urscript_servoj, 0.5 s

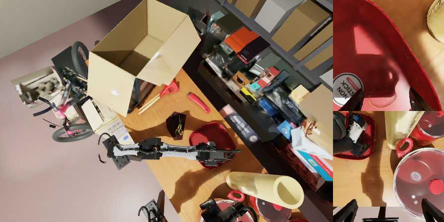R joints -13 78 99 -84 -5 -12, 279 -281 304, 46 -1 -89, -1 -100 1, 93. L joints -39 144 126 -42 0 0, 470 -150 40, 38 -31 -87, -62 -78 0, 66. Camera 207 -24 1032, 19 27 -94, 81 -58 0
servoj([-0.2308, 1.3632, 1.7272, -1.4595, -0.0905, -0.2034]) # right
rq_move(0) # right
servoj([-0.6813, 2.5176, 2.1933, -0.7390, -0.0047, -0.0054]) # left
rq_move(74) # left

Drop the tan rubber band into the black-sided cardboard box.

servoj([-0.6761, 2.5130, 2.2465, -0.8568, -0.0034, 0.0026]) # left
rq_move(72) # left
